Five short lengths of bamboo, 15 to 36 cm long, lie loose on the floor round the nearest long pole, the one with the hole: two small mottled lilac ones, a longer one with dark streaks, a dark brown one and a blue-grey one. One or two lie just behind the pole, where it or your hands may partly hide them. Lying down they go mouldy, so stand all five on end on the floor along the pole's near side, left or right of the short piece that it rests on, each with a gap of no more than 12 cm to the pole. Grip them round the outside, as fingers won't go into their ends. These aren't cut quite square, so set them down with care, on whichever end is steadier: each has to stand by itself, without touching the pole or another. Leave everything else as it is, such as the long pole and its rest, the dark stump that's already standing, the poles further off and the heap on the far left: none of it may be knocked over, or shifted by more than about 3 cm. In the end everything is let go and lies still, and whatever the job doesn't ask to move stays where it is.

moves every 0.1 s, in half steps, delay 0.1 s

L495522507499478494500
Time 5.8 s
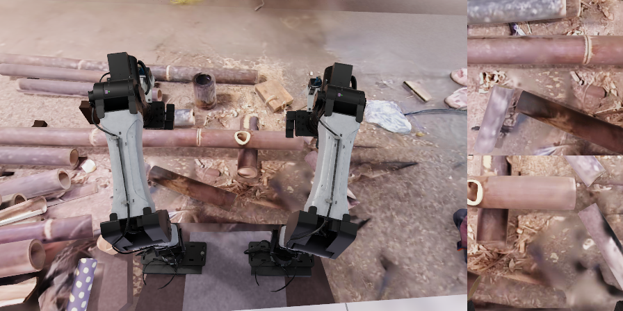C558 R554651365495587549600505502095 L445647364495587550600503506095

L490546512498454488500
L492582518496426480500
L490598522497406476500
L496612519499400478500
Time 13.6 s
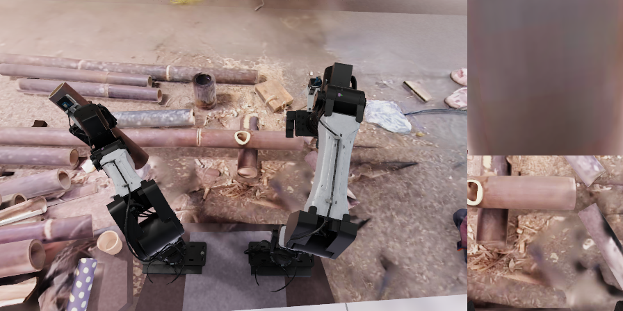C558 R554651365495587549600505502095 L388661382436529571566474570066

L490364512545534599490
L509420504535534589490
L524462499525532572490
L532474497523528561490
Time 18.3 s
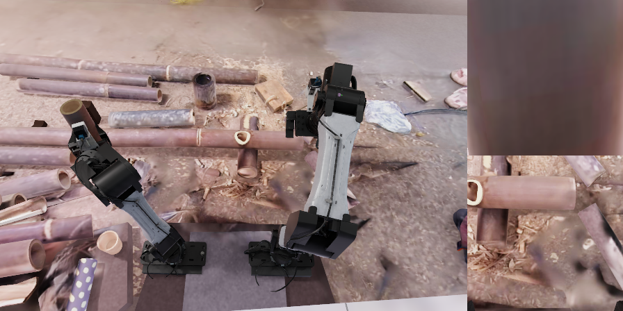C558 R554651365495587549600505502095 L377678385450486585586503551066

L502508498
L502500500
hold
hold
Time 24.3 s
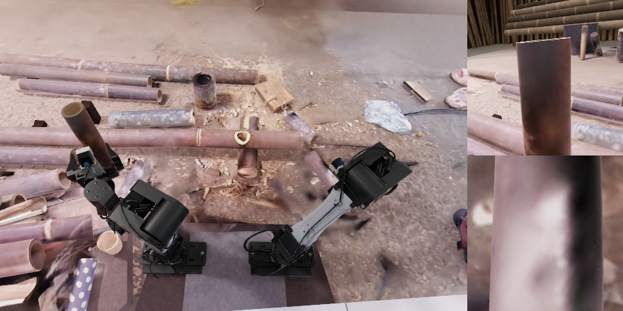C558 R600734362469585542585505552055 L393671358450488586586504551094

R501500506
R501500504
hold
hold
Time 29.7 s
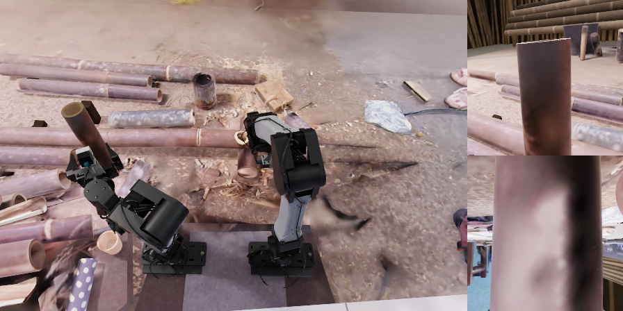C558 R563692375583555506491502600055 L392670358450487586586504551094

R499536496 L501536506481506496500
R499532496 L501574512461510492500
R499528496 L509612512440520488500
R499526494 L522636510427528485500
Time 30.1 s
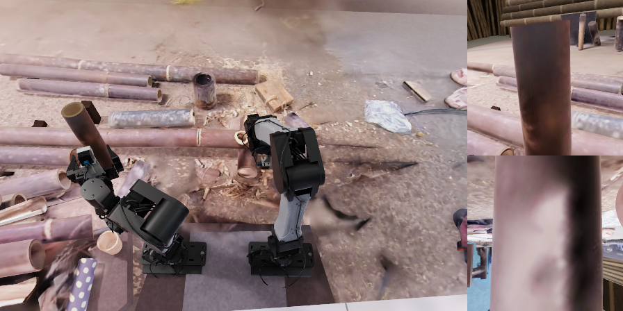C558 R563695375583555507491501600055 L392676359452497588587507548094

R498524492494500501540 L530630498430532486500
R498522492494500501540 L537620490434532485500
R487514484492502502534 L541606479438532487500
R472506475490504502500 L542594475440534488500
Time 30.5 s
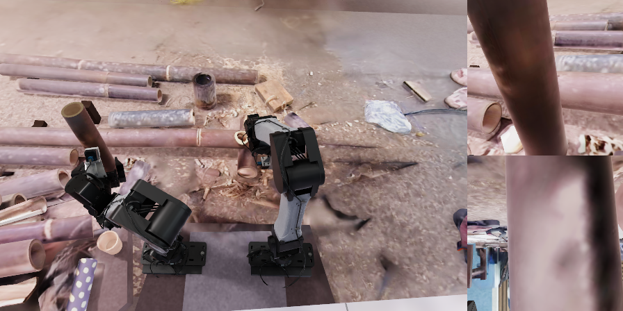C558 R563695375583555507491501600093 L393691359463528589593516534094

R462492463488508501500 L544586466440536486500
R450478457488510501500 L549586459437538485500
R435478465495512507500 L558590447435540481500
R426482471500512510500 L564592435430542478500
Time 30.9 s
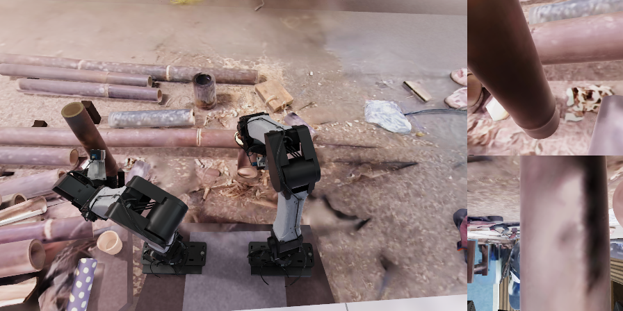C558 R558692373584554506492503600094 L394700354476553582597522514094

R429474484519518523500 L558584428432544478491
R439466490533524532500 L554574425433544475491
R461458490543534540500 L547558431444542475495
R475450487551538547500 L546546437452538475500
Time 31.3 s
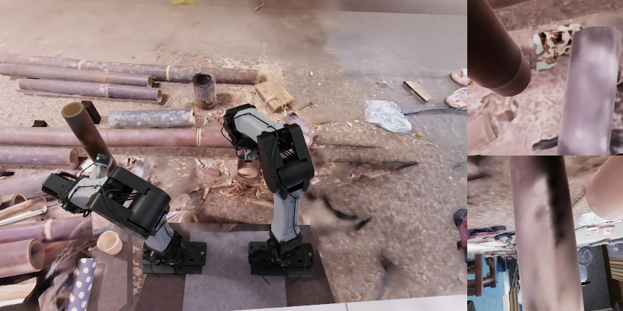C558 R548686374579561508497490599094 L397710346494576564598516490086

R484444483556540552500 L539532451465530479500
R490446484556542554500 L533522462474522483500
R498454482555544556500 L531516473485514485500
R497460484555546558500 L530510479489508486500
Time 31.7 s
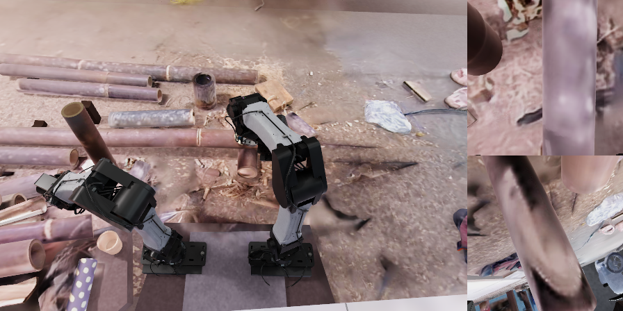C558 R547676373566573516519463591094 L397713341505586551596509475086

R498468482554548560500 L529508484493504487500
R500472482554550560500 L526506488496502489500
R504480479552552561500 L523504491496502489500
R505486476550552561500 L523504491496500489500
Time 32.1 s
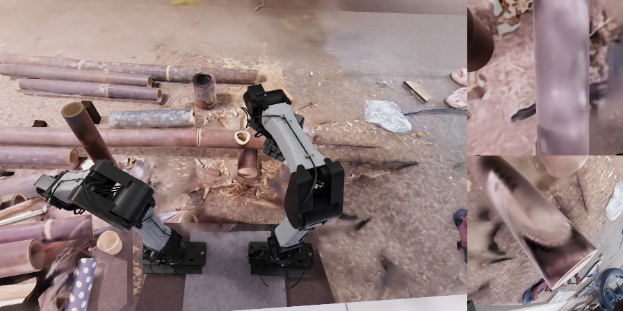C558 R550669370554581521545451575094 L398714340507587550596508473086

R506496472548554561500 L521504494496500491500
R506500472546554562500 L515504495496500493500
R505500474548554561500 L510504498
R504498479549552559500 L506502499
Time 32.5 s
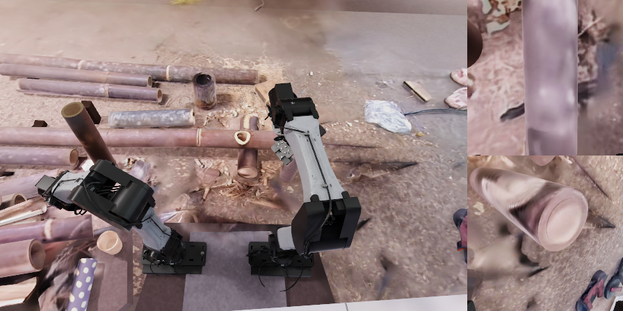C558 R558665361539588528577452542094 L400714339511587548596503473086

R502496481551552559500
R503492483553552556500
R501492487555552556500
R502490489556552554500
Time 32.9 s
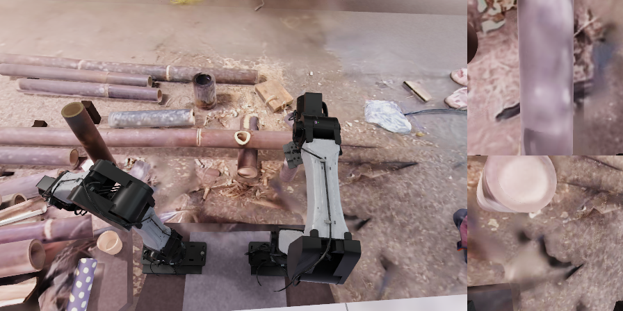C558 R563664354530588537592463512094 L401715338512587547596502473086

R504490491555550550500
R508488490556548543500
R507490494551542536500
R506490499547536531500
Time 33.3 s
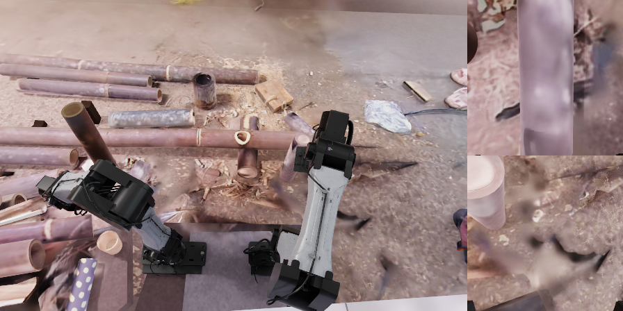C558 R568663344528583549595484472094 L401715338512587547596502473086

R503490505539526522500
R502490510534520517500
R498492521525508513500
R495490526522502510500
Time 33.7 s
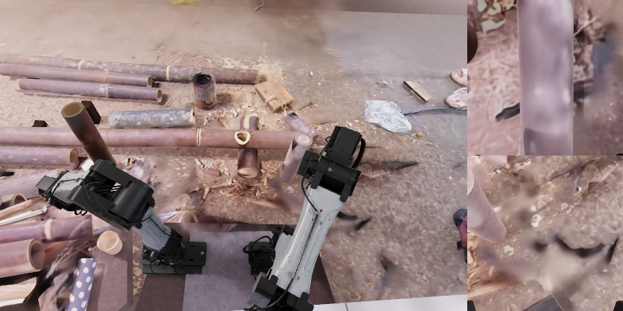C558 R570663339531578554589496455094 L401715338512587547596502473086

R494490530518498508500
R492490530518496506500
R494490530517496505500
R494490528517496505500
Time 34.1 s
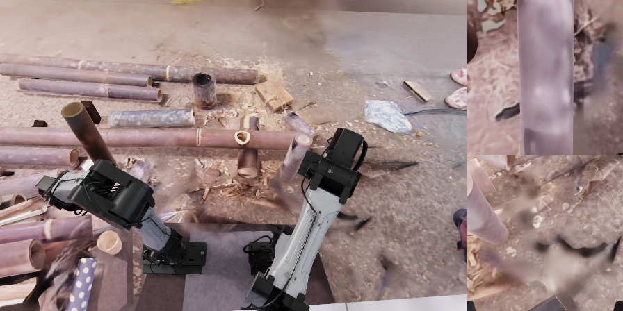C558 R570663339530577556589499454094 L401715338512587547596502473086

R495490524515498503500
R497490517511498502500
R499492513506500501500
R499498506
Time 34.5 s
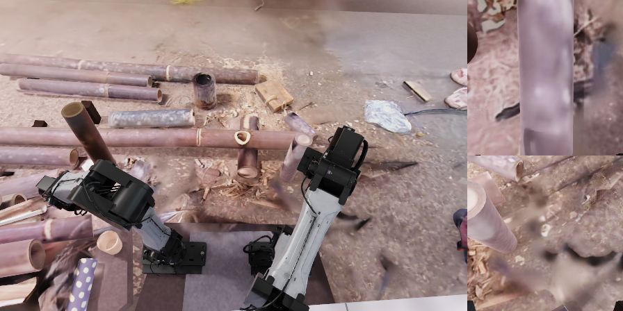C558 R569662342528574561589503454094 L401715338512587547596502473086

R500500502
hold
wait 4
L499514506
L500526510
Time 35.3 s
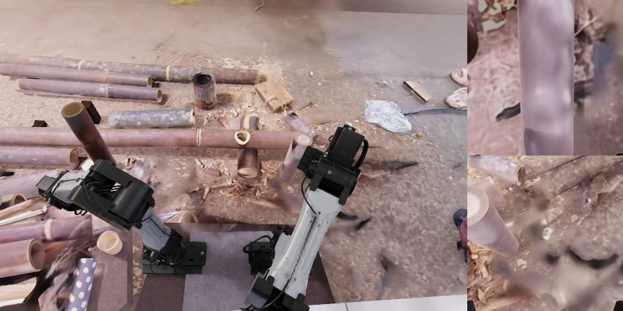C558 R569661343529573562589504454094 L401715338511587548596502473086

L504548518
L511566522
L515576521
L509574523
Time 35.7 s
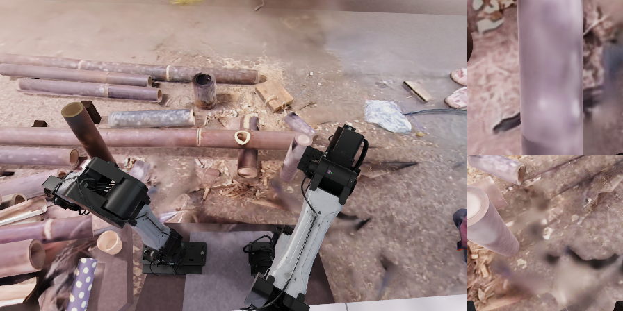C558 R569662343528574561589504454094 L401722341512587547596502472086

L502562520
L502552518
L502538512
L504530507
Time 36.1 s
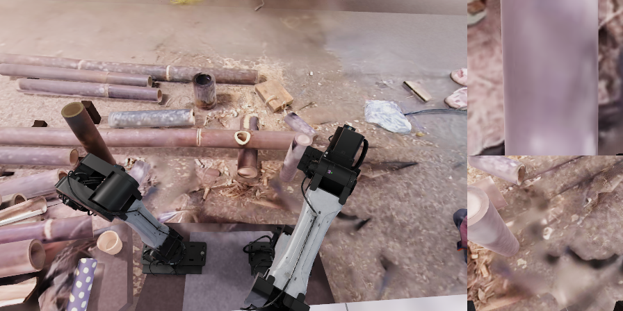C558 R569662343528574561589504454094 L402730344512587547596501472086

L505518503
L508514500
L510510498
L513510495
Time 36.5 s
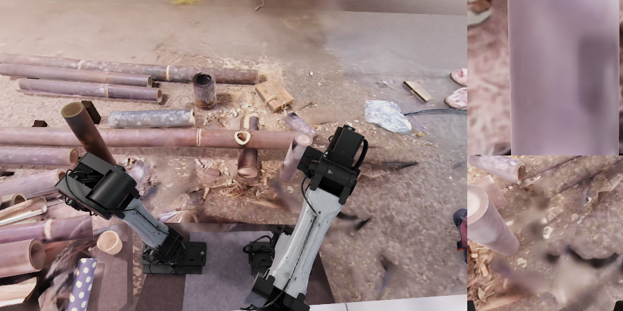C558 R569662343528574561589504454094 L401733345510587548596504473086

L515510495499500496460
L515510495499500496460
L513508495499500496460
L510506498499500496460
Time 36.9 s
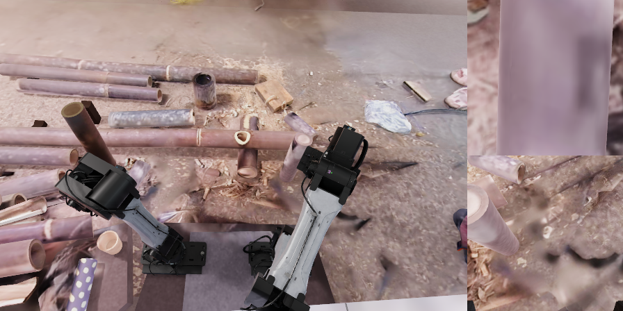C558 R569662343528574561589504454094 L401733345510587548596504473054

L510506498499500496460
L510506498499500496460
L510506498
L510504498
L510504498
L510504498
L510504498
L510506498
L510504498
L510504498
L510504498
L510506498
L510504498
L510504498
L510504498
L519482486492502491490
L530458475487502488490
L520414469472510504490
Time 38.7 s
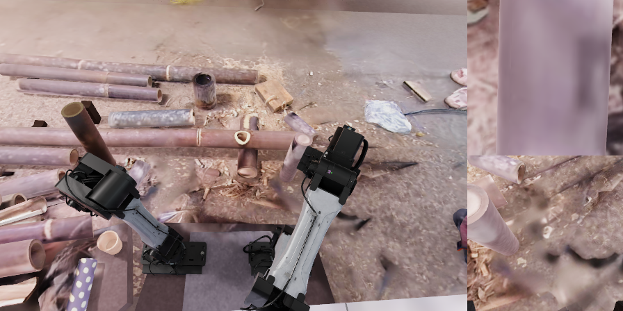C558 R569662343528574561589504454094 L402733345511587547596502473054

L500374471462520522490
L477358497459532547490
L471366510459540558490
L485394507455542559490
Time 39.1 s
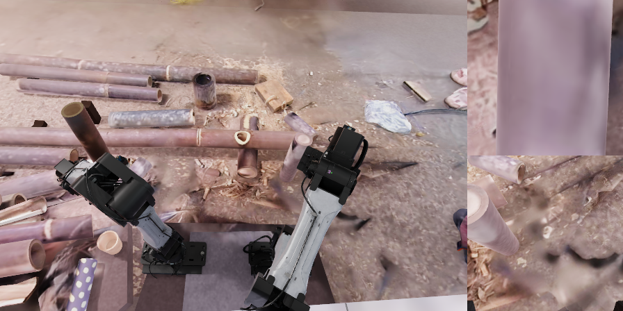C558 R569662343528574561589504454094 L402717344503595531592509462054

L490408502451540559490
L485406505452540563490
L477396515455538569490
L472396522458538572490
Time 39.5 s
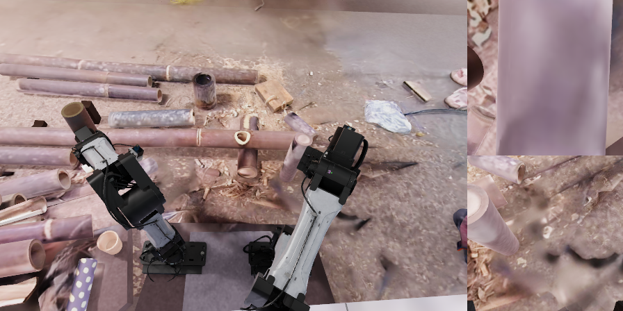C558 R569662343528574561589504454094 L403706348483598510575519437054

L473398526458536574490
L477410525456534573490
L478420529454534571490
L476434530451530570490
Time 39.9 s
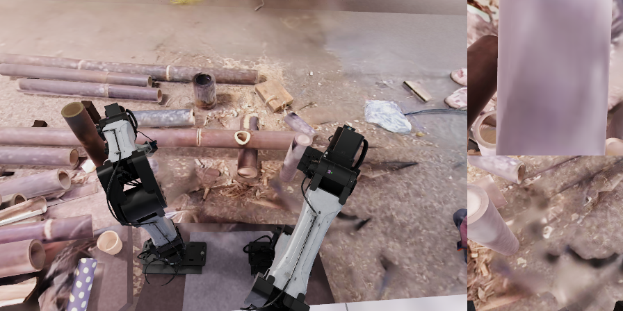C558 R569662343528574561589504454094 L404695356454589498550524417054

L473440528450530572490
L476444534453528569490
L482446539455528569490
L486454542464526561490
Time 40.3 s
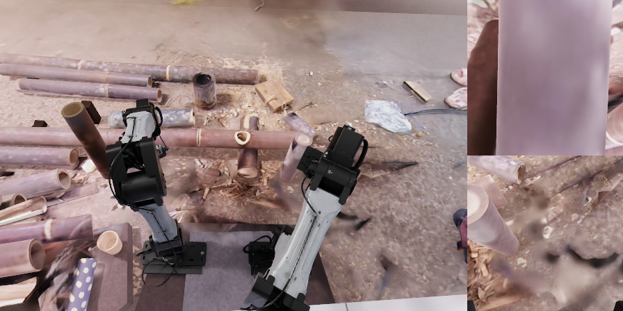C558 R569662343528574561589504454094 L405693362433574489530514406054

L491462543471524555490
L492474528477520544490
L492486520481516535490
L490482510487510525490
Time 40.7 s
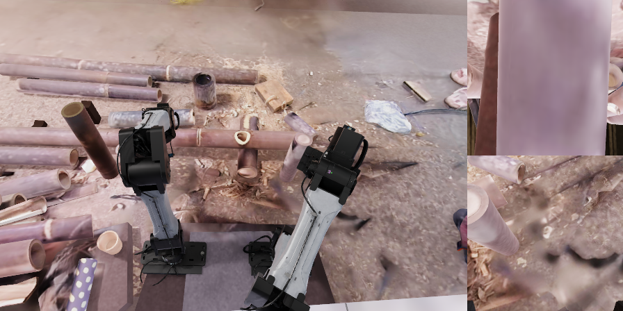C558 R569662343528574561589504454094 L407694369417555488514500401054

L486476503492506520490
L486468503495502517490
L486466503497502517490
L486468501497502515490
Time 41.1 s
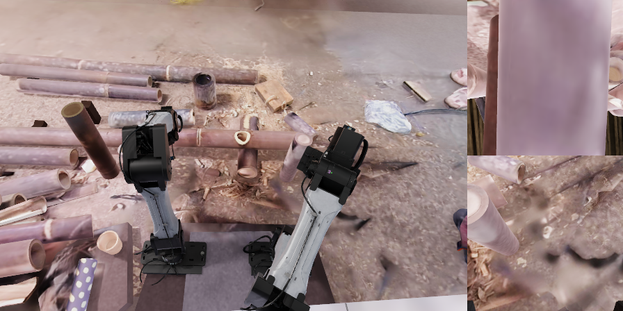C558 R569662343528574561589504454094 L407695370415551489511497401054

L488468502497502515490
L488470502497502513490
L492474502498502509490
L495480503
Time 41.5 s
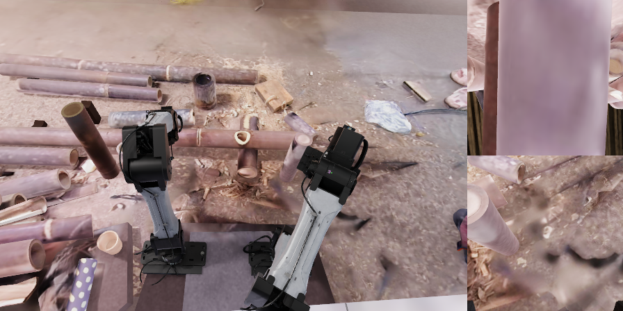C558 R569662343528574561589504454094 L406693370413547489511496401054

L496488501
L498492500
L500494500
L500496500
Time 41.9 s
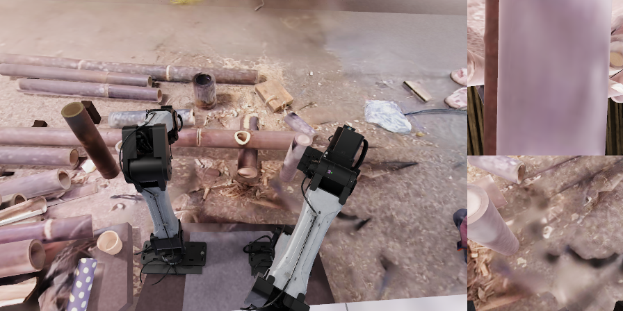C558 R569662343528574561589504454094 L406692370412545489510495401054

hold
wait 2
L502508500
L502520500
L500530500
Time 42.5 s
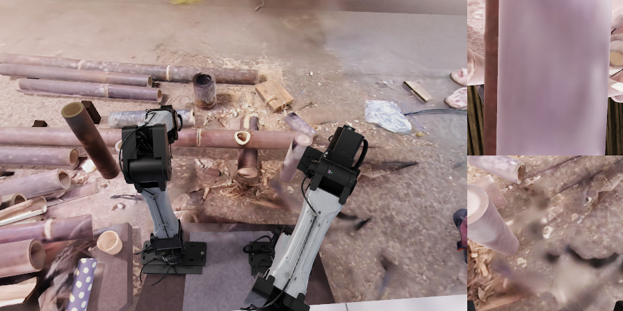C558 R569662343528574561589504454094 L406691370412545489510495401054

L500538498
L502542498
L502544498
R510486539506484499500 L502542498
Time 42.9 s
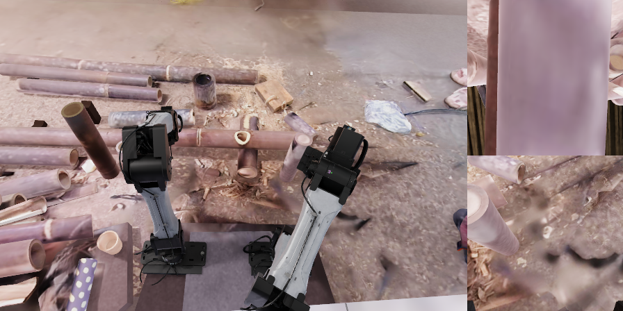C558 R569662343528574561589504454094 L406693370412546490510498401054

R522474577512470499500 L501542496
R545460627522450495500 L501538496
R563450663533436491500 L501536496494500499490
R574460668536428488500 L501532496494500499540
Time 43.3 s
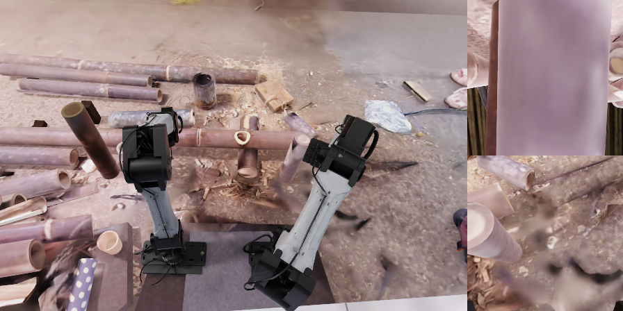C558 R573662350522575562592505462094 L406694370411545491510499401054

R577472664538426486500 L501532496494500499540
R569500653538426486500 L516526490491498498535
R558516647538424486500 L530522488491496496500
R540544641538424488500 L545510482489494496500
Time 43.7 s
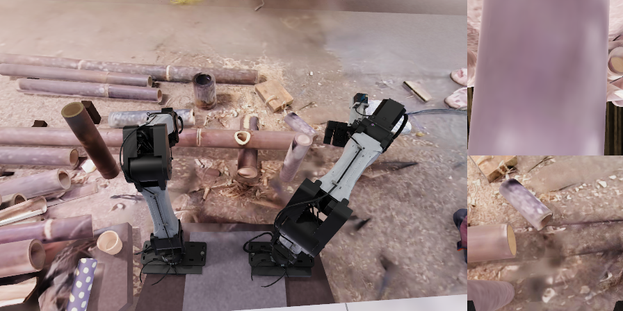C558 R588666379498569573600507496094 L406695370411544490510498401093

R530564633536426488500 L551494481491492496500
R513578622539428490500 L557488480494488493500
R504584618541430489500 L561490477496484491500
R494592606543434491488 L569494489509482486500
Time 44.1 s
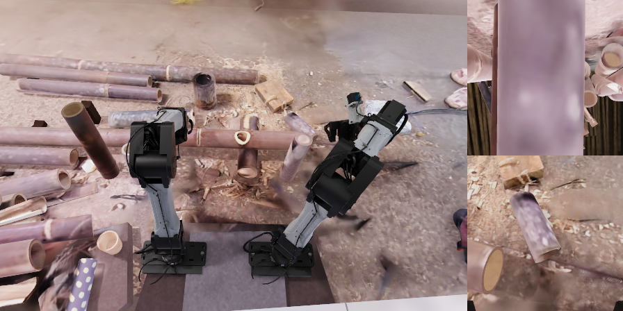C558 R593683399474562574595505529094 L414691371411544490511498401094

R482600598542438495488 L576496500523480481500
R472594581536446498493 L555494490538470476500
R469586568533454499500 L534492477545460472500
R473562547527466502500 L516490462553452468500
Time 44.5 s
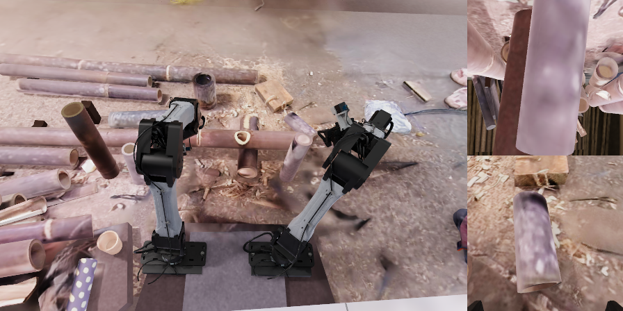C558 R592702412456554572586500552083 L423688373413549492515509402094

R476544534521474504500 L508478460560448465500
R484516520515484505500 L507476458564448464500
R486498513511488506500 L510482459564448462500
R487490507509492506500 L514494458561448461500
